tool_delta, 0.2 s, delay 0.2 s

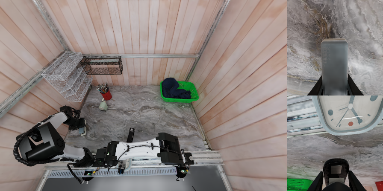R -103 693 108, 11 94 31, -99 6 16, 40. L -507 753 269, -2 99 12, 94 -2 33, 31. Camera 799, 0 78 62, 100 0 0

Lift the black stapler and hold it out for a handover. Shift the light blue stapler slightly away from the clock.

R473530501499489479460 L500492523502501494469
